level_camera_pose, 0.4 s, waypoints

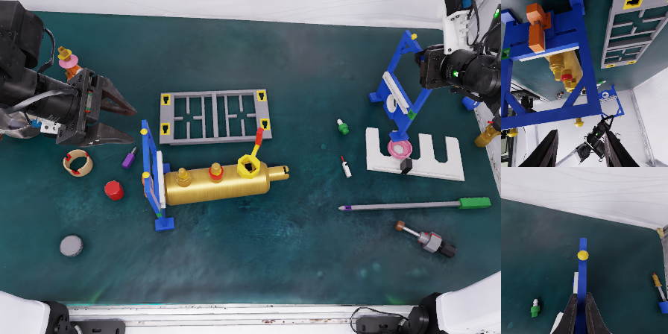R 354 526 501, -19 60 78, 98 3 22, 9. L -175 513 325, 69 71 12, 0 -16 99, 42. Camera 724, 4 90 44, 100 -5 0
R588632375481560578598503522009 L456628331569571512500484599042

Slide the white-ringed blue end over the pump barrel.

R579620365483553583598501520000 L461623334561579507515479597043
